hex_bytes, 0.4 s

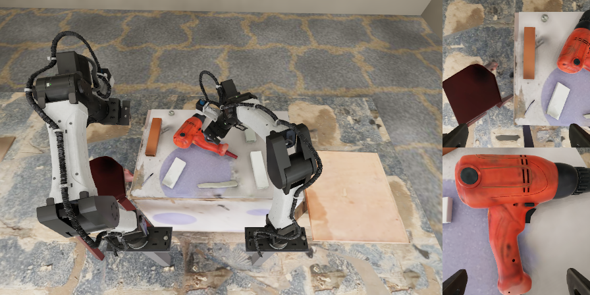R -16 733 554, -42 88 24, 49 -1 87, 94. L -309 549 460, -1 88 47, 100 1 0, 94. Camera 1007, 1 84 55, 100 -2 0

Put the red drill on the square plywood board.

8377ED87682C81A79C000800800800800800800000
